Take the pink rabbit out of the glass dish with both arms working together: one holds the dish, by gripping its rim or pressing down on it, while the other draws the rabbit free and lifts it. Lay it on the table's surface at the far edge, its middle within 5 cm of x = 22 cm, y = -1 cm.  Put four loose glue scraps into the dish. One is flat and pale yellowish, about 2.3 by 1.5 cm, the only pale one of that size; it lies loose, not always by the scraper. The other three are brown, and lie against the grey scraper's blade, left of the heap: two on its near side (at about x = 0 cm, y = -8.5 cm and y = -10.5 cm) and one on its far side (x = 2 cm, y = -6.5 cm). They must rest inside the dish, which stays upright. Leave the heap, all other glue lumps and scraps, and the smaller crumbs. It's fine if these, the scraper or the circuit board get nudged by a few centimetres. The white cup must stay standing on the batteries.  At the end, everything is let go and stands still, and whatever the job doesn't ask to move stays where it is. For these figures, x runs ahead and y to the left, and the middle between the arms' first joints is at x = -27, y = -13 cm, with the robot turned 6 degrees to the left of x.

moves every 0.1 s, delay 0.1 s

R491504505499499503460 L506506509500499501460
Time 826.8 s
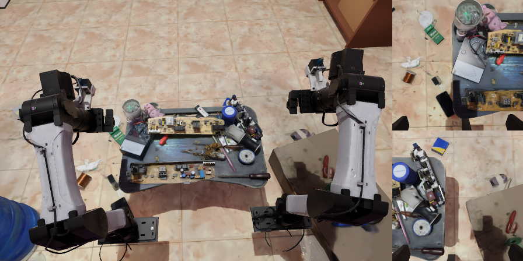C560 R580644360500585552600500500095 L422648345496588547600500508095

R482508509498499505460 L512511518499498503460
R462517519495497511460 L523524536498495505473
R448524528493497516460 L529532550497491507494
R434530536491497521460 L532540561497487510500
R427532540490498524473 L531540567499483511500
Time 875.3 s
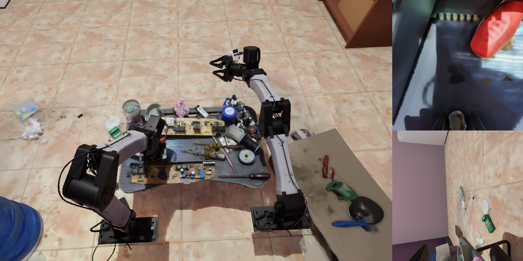C560 R517689452414528542528596493060 L456720346496599517599501514026

L499503499
L499503500
L500503499
L500503499
L500503499
L500503499
L500503499
L500503499
L500503499
L500503499
L500503499500500500495
L500503499500500500495
L501503499499500500492
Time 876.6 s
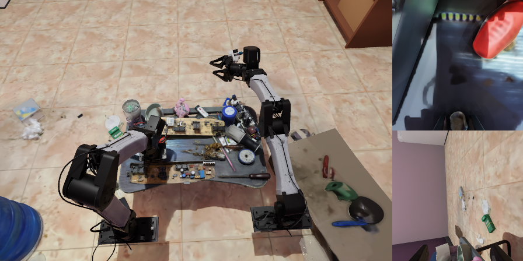C560 R517689452414528542528596493060 L456720346495598517599502515022

L501503499499500499492
L501503499499500499492
L501503498499500499493
L502503498499501499494
L502503498499501499495
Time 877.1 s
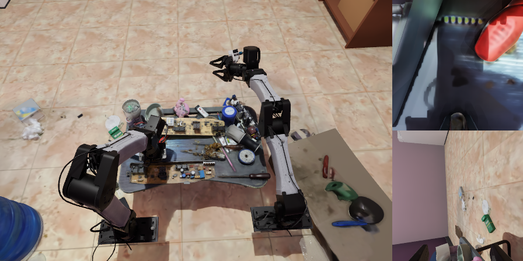C560 R517689452414528542528596493060 L455720346495598517599502515014

L501503498499501499495
L501503498499501499506
L501503498
L502503497
L502503497
L502503498
L501503498
L501503498
L501503498
L502503497
L502503497
L502503498
L501503498
L501503498
L501493498
L502483497
L501465495499500500500
L501448493
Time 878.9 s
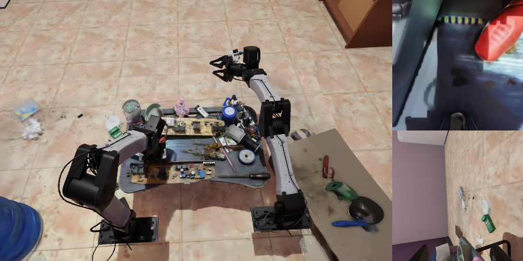C560 R517689452414528542528596493060 L455719345495599515599503515014

L499424496502498501500
L497410495504497503500
L493424517505495507500
L487444536505493511500
L484470555504491513500
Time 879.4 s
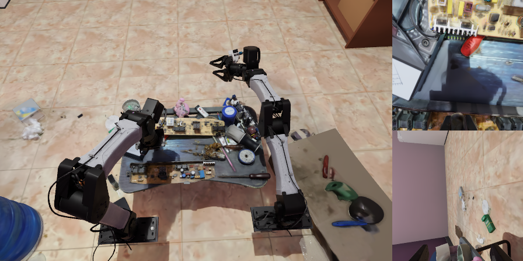C560 R517689452414528542528596493060 L457693353493597523598503519014

L484486566504491513500
L482489573506491513500
L483486576508491512500
L484482578510491512500
L484482578510491512500
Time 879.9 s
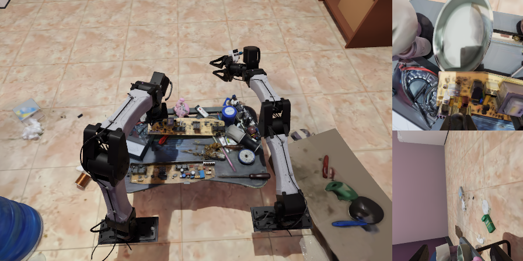C560 R517689452414528542528596493060 L454694385478594527595514529014

L484491563506492511500
L483499549503493510500
L483513524496495509500
L484521510493497507500
L486524500492498506500
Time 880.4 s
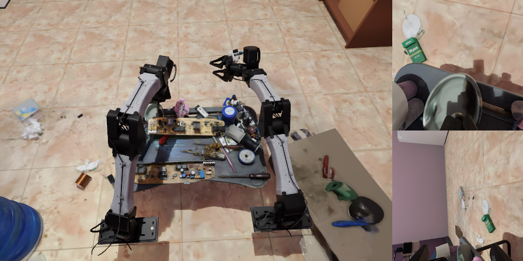C560 R517689452414528542528596493060 L452700406469590530591520536014

L488522498493499504500
L491516499497499503500
L493512501
L493511501
L494511503502500502500
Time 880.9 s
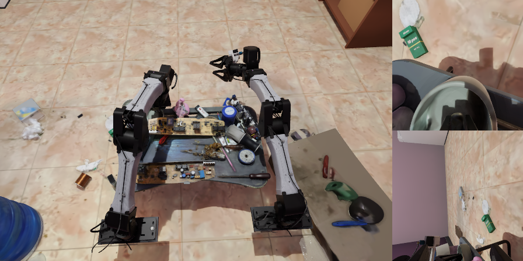C560 R517689452414528542528596493060 L450714404466592520590526535014

L495503505503500502500
L495496506503500502500
L495491505503500502500
L494491503
L494491502
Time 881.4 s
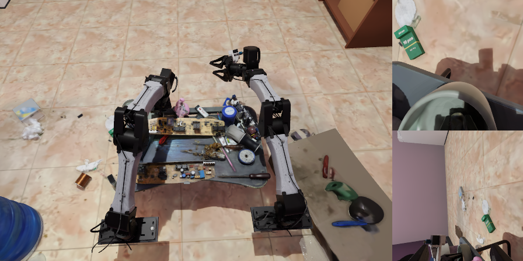C560 R517689452414528542528596493060 L450717404466592522590525535014

L494491501
L494491501
L495491501
L497492502
L499492502
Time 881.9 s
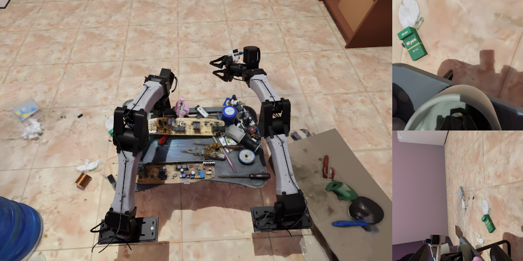C560 R517689452414528542528596493060 L449717405464591522589527536014

L501493501
L501493501
L501494501
L501495501
L501495501
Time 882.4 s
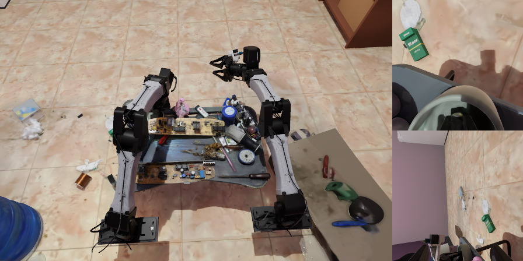C560 R517689452414528542528596493060 L449716405464591522589527536014

L501497500
L501497500
L501497500
L501497500
L501497500
L501497500
L501498500
hold
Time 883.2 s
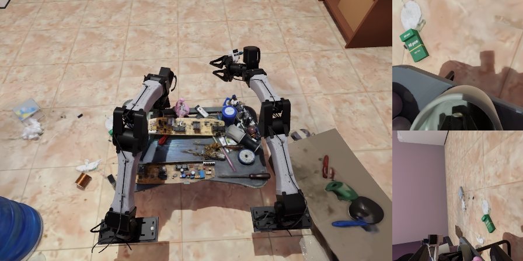C560 R517689452414528542528596493060 L449715405464590523589527536014

hold
hold
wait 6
L500491499499500500514
L500480499500500500509
L501462499503500499500
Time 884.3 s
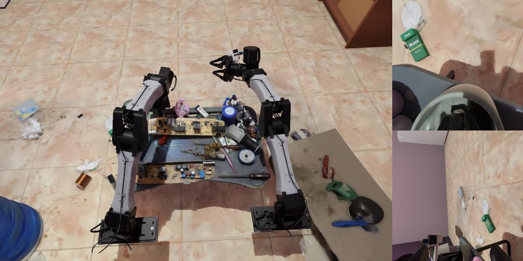C560 R517689452414528542528596493060 L449713405464591522589527536025

L502449499505500499500
L512439486507503497500
L521434475508506496500
L537454453503512493500
L553478442498518491500
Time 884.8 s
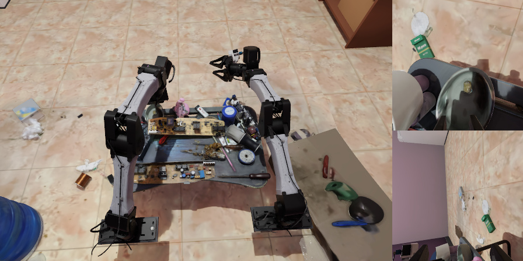C560 R517689452414528542528596493060 L452691398467589531592522534024

L561501436493522490500
L564512438492523489500
L563512440493522488500
L562507439494522487500
L561509443494522486500
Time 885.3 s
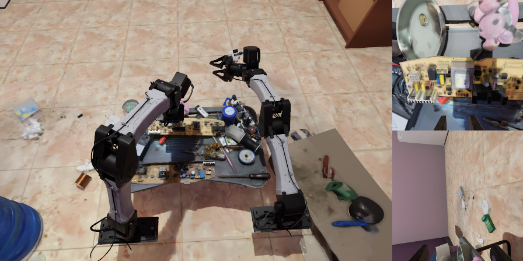C560 R517689452414528542528596493060 L475690370486595528599514503024

L560515446493522485500
L544535468495515489500
L530552489496508492500
L519558505499503495500
L513558514500501496500
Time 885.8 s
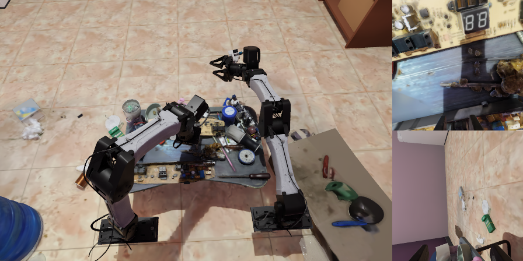C560 R517689452414528542528596493060 L489700355500597524599503484024

L510553513500500497500
L508547511
L507533508
L506522507
L504516505
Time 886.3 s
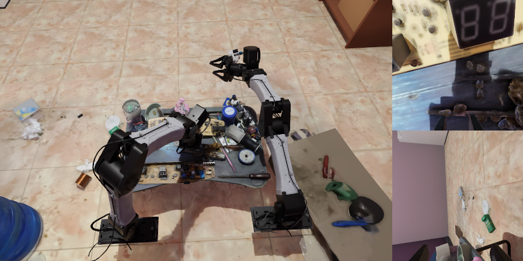C560 R517689452414528542528596493060 L491712357502597525599502484024

L503515502
L501516501
L501516500
L500515499
L500510498
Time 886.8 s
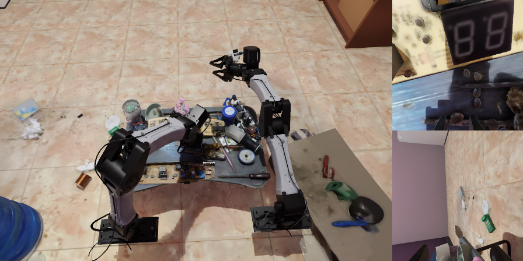C560 R517689452414528542528596493060 L492715358503597524599501484024

L500504499
hold
hold
hold
hold
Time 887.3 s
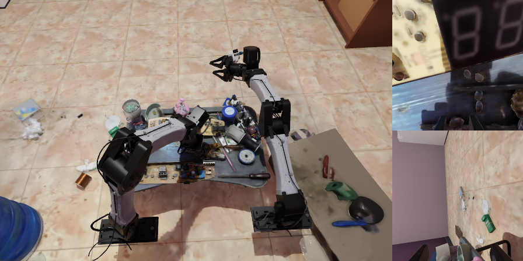C560 R517689452414528542528596493060 L492716358503597524599501484024

L499504500
L499508500
L499508500
L499509499
L500508500
L500506500
L500504500
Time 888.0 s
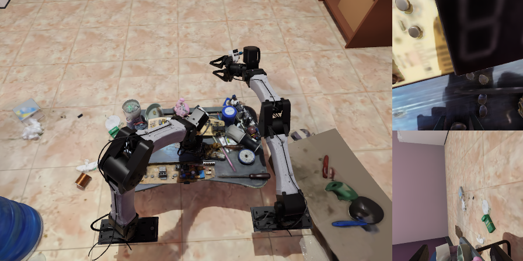C560 R517689452414528542528596493060 L491719358503597523599501484024

L500502498
L499501496
L499501495
L499500494
L499499494
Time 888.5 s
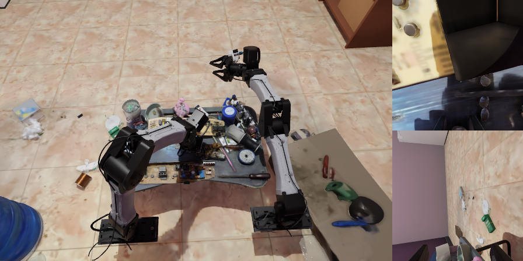C560 R517689452414528542528596493060 L491720358503597524599501484024

L499500494
L499499494
L498500494
L498500494
L498500495
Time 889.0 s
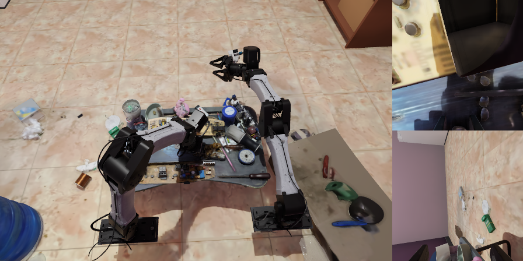C560 R517689452414528542528596493060 L491720358504597525599500484024

L498499496
L498499496
L498499496
L498499497
L499499497
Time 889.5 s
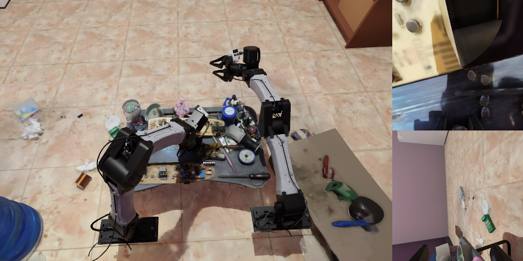C560 R517689452414528542528596493060 L491720357504597525599500484024

L499499498
hold
hold
hold
hold
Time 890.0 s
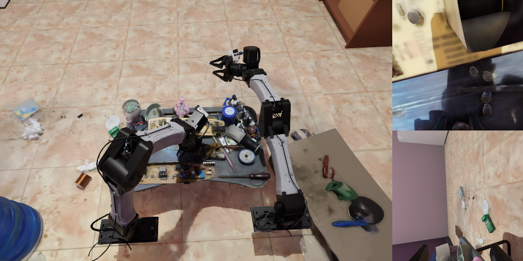C560 R517689452414528542528596493060 L491720356503597524599501484023

hold
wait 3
L501499501501500499495
L501499501501500499495
L501499501501500499492
L502499502501500499492
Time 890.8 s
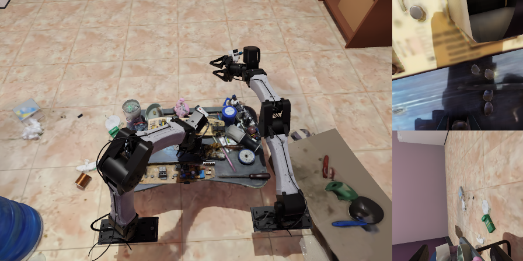C560 R517689452414528542528596493060 L490720356502597523599501484018

L502499502501501499493
L502499502501501499494
L502499502501501499495
L502500501501501499495
L502500501500501499506
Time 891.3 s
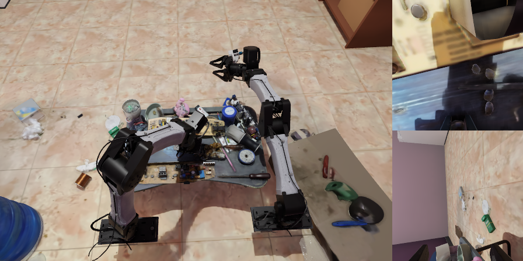C560 R517689452414528542528596493060 L490720356502597523599501484014

hold
hold
hold
hold
hold
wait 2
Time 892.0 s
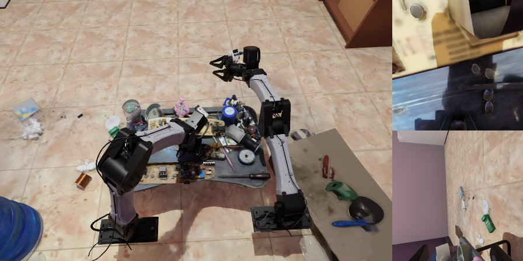C560 R517689452414528542528596493060 L490720356503597524599501484014

hold
hold
hold
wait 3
L500488504
L501478506
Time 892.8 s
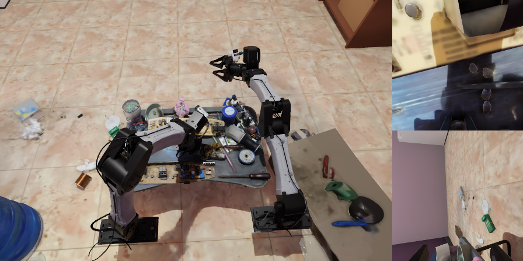C560 R517689452414528542528596493060 L491720356504597523599500483014

L499459500501498502500
L496447490500496504500
L482432487500491507500
L472422489500487509500
L452441513501482512500
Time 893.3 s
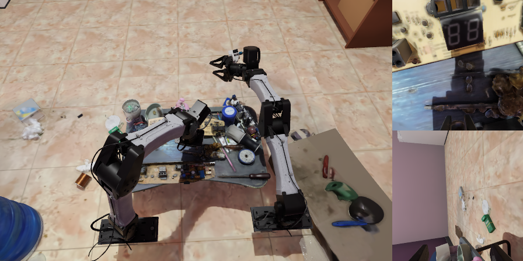C560 R517689452414528542528596493060 L493699357503597525599500487014

L436466533501478515500
L422491549499475517500
L421506557498475519500
L428511558498478518500
L432508558500480517500
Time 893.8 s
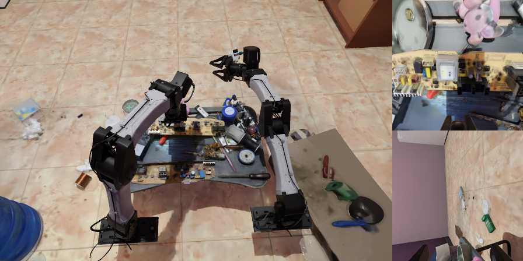C560 R517689452414528542528596493060 L470690379485595527598512515014

L437507554501481516500
L440509549500481515500
L455524530495487513500
L468538514489492511500
L479547499486496509500
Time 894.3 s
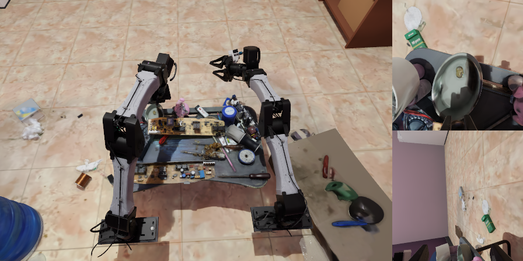C560 R517689452414528542528596493060 L453693399470592526592520534014

L486547496487498507500
L489541494491499506500
L491535495495499505500
L492533496497499504500
L492533498498499504500
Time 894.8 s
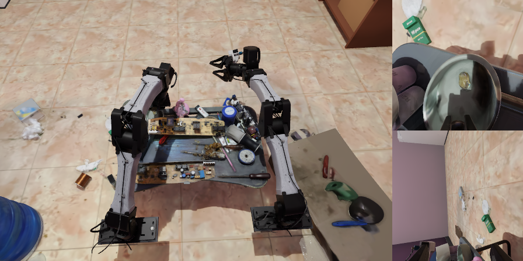C560 R517689452414528542528596493060 L451709398467593514591528532014

L493523500499499504500
L493516500500499504500
L492512499499499504500
L492512496498499504500
L492509496498499504500
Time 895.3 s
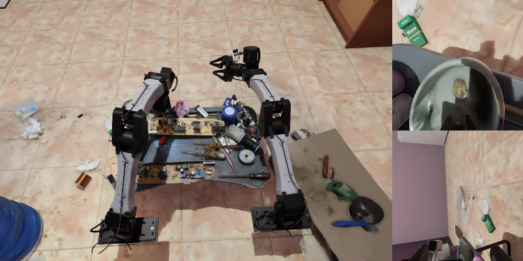C560 R517689452414528542528596493060 L451713399467593516591527533014

L491509495497499504500
L492508496497499504500
L493506497498499503500
L495505497498499503500
L497502497
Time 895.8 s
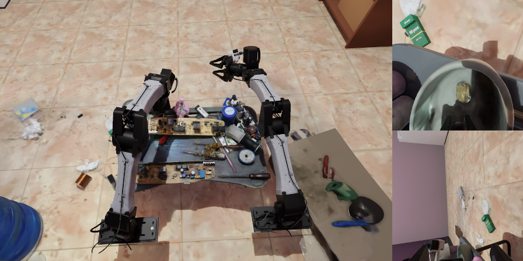C560 R517689452414528542528596493060 L449715399464592514590530533014

L499501498
hold
hold
hold
hold
